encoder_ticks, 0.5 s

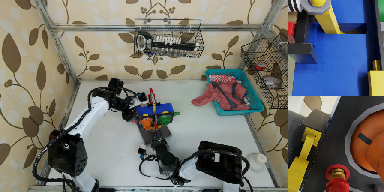R joints 71 112 33 78 62 -114, 266 2 135, 99 15 -1, -5 39 92, 15. L joints -17 95 83 -53 39 54, 337 89 201, 12 -69 -71, -99 -17 0, 65. Camera -120 54 893, 63 2 -78, 1 -100 -2
2852,3317,2423,2937,2751,750,15,1856,3132,2988,1441,2496,2663,65

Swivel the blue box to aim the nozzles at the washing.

2846,3320,2427,2936,2744,871,0,1856,3132,2988,1441,2496,2663,63
